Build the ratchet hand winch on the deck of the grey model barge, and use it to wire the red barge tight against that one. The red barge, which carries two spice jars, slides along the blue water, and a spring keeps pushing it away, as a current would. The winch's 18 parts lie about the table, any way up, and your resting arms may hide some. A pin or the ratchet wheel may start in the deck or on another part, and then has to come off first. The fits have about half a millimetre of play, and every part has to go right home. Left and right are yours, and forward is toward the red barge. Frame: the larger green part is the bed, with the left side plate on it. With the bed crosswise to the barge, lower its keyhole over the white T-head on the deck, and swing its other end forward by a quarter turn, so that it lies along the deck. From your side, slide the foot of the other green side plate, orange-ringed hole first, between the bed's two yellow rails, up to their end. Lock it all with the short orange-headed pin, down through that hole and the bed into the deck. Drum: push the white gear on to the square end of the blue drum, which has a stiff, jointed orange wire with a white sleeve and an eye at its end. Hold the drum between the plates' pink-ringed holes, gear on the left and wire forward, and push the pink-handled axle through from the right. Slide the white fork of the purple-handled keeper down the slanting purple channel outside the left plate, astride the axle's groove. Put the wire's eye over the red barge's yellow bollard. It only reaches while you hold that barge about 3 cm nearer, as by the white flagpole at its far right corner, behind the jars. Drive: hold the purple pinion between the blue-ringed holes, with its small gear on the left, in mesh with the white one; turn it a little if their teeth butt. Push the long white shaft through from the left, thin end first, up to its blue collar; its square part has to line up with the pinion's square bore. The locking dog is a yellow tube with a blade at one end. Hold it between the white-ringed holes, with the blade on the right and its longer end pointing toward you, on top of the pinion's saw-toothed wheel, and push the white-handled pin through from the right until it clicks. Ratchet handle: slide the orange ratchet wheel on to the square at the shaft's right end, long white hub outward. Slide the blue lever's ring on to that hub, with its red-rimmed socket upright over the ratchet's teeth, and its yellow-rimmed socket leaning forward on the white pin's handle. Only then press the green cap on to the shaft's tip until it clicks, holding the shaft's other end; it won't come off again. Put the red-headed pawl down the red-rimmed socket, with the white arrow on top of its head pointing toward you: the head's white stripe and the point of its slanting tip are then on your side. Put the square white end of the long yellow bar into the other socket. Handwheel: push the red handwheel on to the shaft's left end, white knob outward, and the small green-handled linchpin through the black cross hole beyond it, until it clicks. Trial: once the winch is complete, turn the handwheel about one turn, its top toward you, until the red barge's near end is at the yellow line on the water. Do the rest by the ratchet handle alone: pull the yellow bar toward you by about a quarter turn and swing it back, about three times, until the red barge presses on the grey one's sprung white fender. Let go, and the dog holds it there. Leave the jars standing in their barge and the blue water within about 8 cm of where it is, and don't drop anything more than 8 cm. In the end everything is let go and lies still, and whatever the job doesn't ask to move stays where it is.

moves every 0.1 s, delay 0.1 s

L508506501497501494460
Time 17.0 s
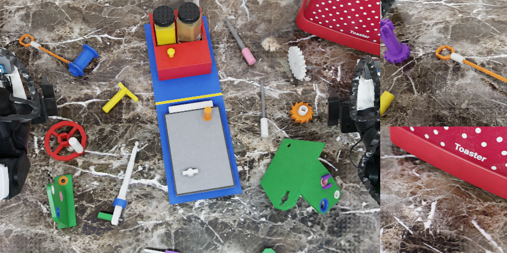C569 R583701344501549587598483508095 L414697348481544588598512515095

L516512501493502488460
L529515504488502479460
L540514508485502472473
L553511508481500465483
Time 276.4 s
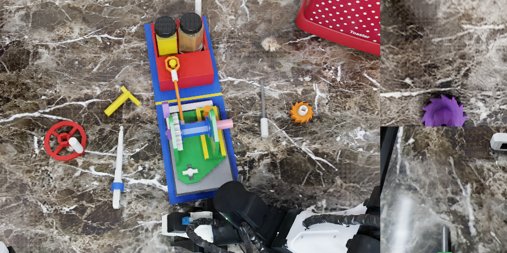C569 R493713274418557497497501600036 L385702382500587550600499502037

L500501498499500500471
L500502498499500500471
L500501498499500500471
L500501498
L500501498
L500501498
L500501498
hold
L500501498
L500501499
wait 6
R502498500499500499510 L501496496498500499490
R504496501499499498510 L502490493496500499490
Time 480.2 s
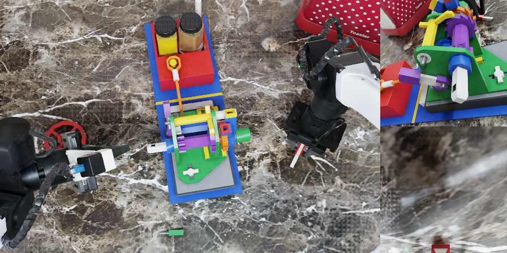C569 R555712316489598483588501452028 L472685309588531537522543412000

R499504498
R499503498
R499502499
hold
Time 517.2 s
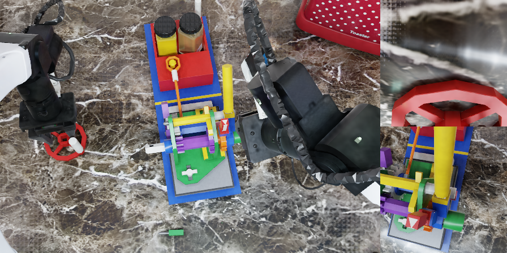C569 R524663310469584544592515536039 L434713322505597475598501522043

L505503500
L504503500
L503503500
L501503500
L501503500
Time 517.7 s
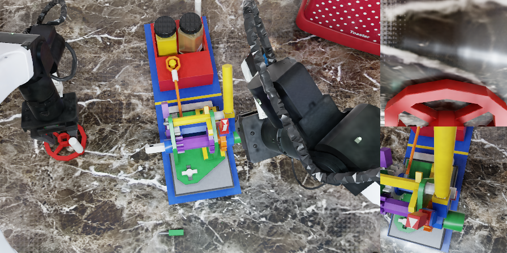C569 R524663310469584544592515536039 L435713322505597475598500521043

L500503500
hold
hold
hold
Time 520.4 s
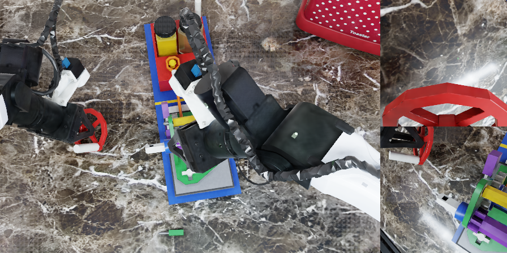C569 R496667304440577522572540557039 L450701322545588512585461464023

R486524489498493503500 L530465510551534481490
R492520491499494502500 L529465508553534483490
R494517492499495501500 L528464506555533485490
R496513492499496500500 L527464502557533487490
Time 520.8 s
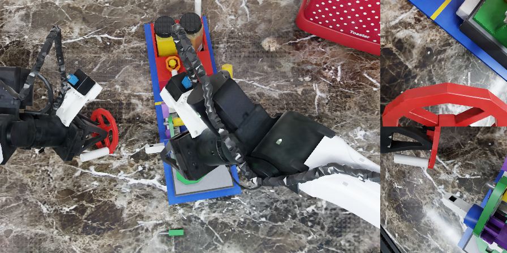C569 R493673302438576517569543558039 L458698321565571527562470428023

R497511492499496499500 L526463499558532488490
R498509493499497499500 L525465494558531489490
R498508492499497499500 L524467489558531489490
R499509492498497499500 L521469484555528491490
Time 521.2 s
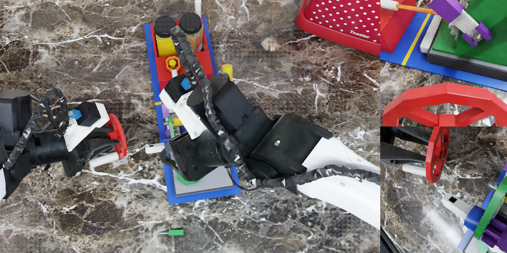C569 R493674302437576517568543559039 L465696317580550533537502407023

R499509492498497499500 L518469482552526491490
R499509493498497499500 L515471484544520493490
R499507493499497499500 L514473486537516494490
R498504495 L517477492527511495490
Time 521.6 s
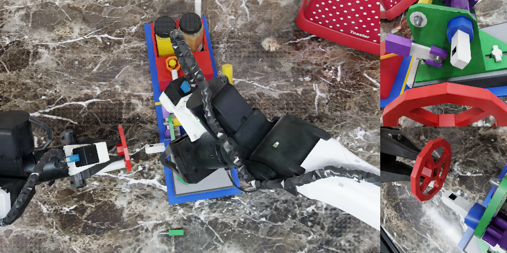C569 R493676301438576516568543559039 L469694311589532531520535408023

R499501497 L519480498519507496490
L520483501513506497490
L517488503507504498490
L510491504505501498490
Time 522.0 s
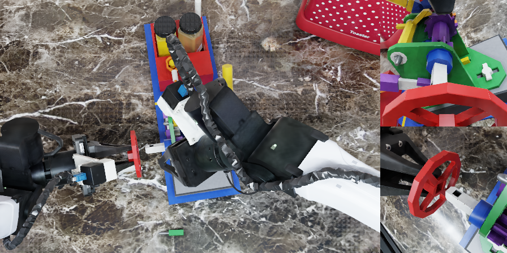C569 R492676300437577515567543560039 L475691308593525527512547413023

L505491506505500499490
L502491507505499499490
L501492506504499499490
L501492505504499499490
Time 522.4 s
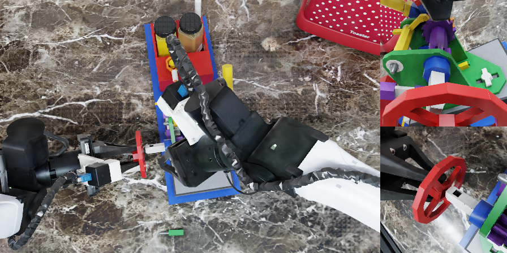C569 R492676300437577515567543560039 L477691308593525526512548413023

L501492505504500499490
L501493504503500499490
L501494503
L501495503
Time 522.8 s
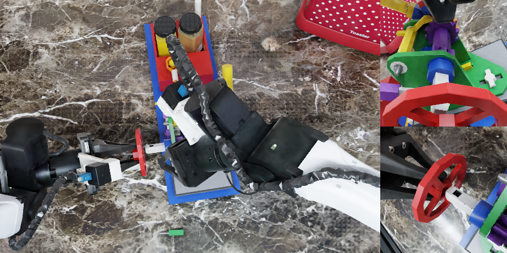C569 R492676300437577515567543560039 L477690308593524527512549414023

L501496502
L500496502
L500497502
hold
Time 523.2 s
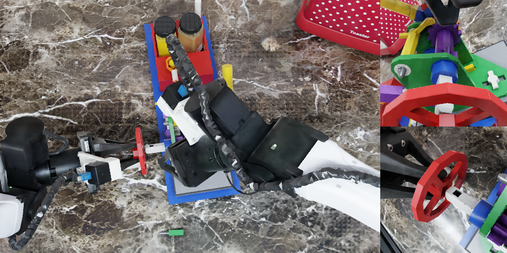C569 R492676300437577515567543560039 L477690309593523527513550414023

hold
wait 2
L500500499502500500490
L500500499503500500490
L500500500505500501490
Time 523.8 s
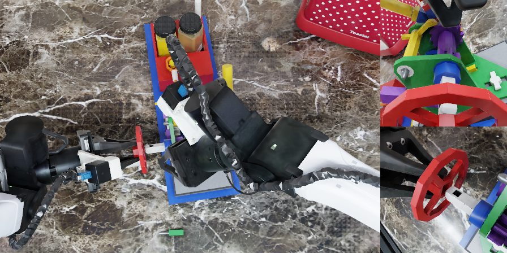C569 R492676300437577515567543560039 L477689309593523528513551415023

L500501499505500501490
L500502499505500501490
L500502498506500501490
L500503498506500502490
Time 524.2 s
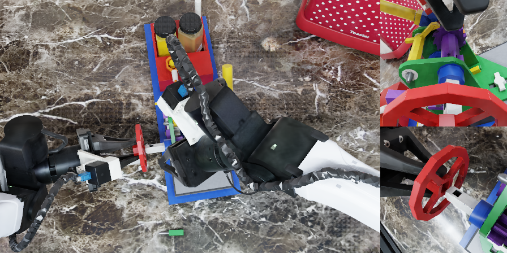C569 R492676300437577515567543560039 L477688310593522528513554417023

L499505497505500502490
L499506497505500502490
L499506497505500502490
L499507497505500502490
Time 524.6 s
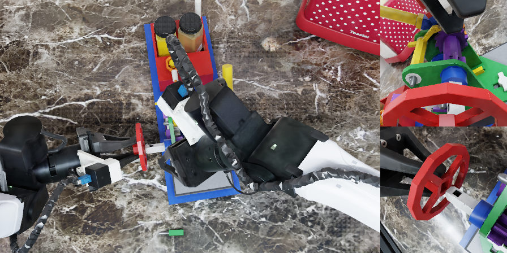C569 R492676300437577515567543560039 L477687310594520529512559420023

L499507497504500502490
L499508496504499502490
L499508496504499502490
L499509496504499502490
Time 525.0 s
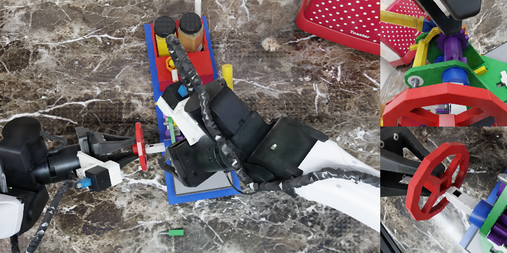C569 R492676300437577515567543560039 L477687310594519530511563423023

L500508498504500502490
L500508498504500502490
L500508497504500502490
L499507497505499502490
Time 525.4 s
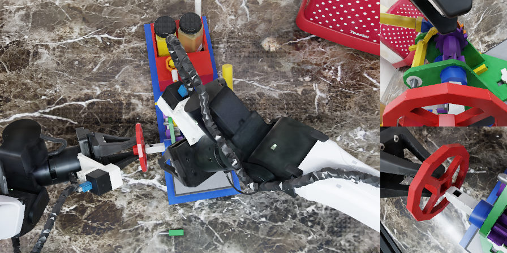C569 R492676300437577515567543560039 L477687310594519530510566426023

L499507497504499502490
L500508497503499502490
L501508498502499502490
L501509498
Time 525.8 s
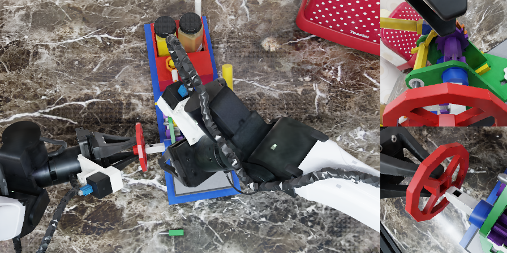C569 R492676300437577515567543560039 L478687310593518531510570429023

L501509498
L502509498
L503508498
L504508498
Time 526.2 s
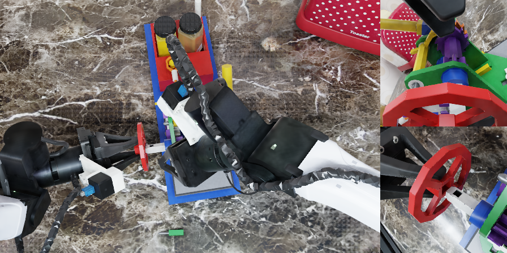C569 R492676300437577515567543560039 L478687310593518531510571430023

L505508498
L507508497
L509508497
L509508497
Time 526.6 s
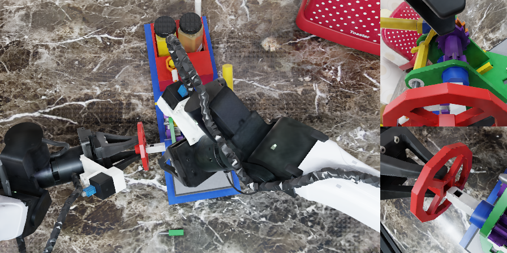C569 R492676300437577515567543560039 L478687310593518532511572431023

L508508496
L507508496497501501490
L507508496497501501490
L507508496497501501490
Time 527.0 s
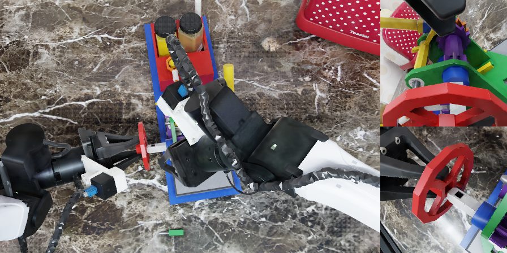C569 R492676300437577515567543560039 L479687311593517533511572431023

L507508496
L507507496
L507507496
L507508496
L507508496
L507507496
L507508496
L507507496
L503505498
L500503499498500500490
L497501500
L494500500
L491500500499500500490
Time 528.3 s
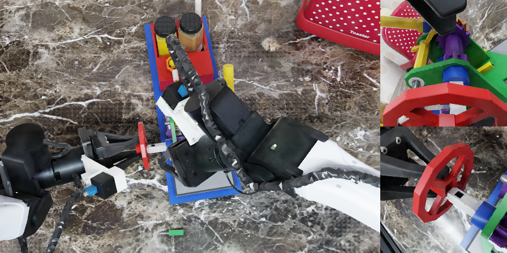C569 R492676300437577515567543560039 L478687311593517533511571430023

L490499500
L493500499
L497501497
L499501497
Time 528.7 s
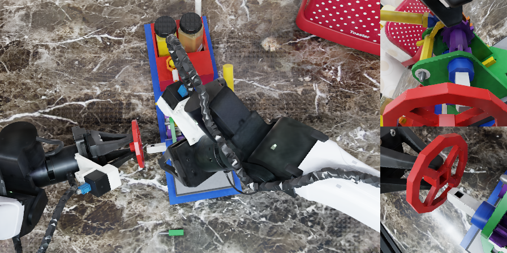C569 R492676300437577515567543560039 L476687311593517534512571430023

L499501497
L499500498
hold
hold
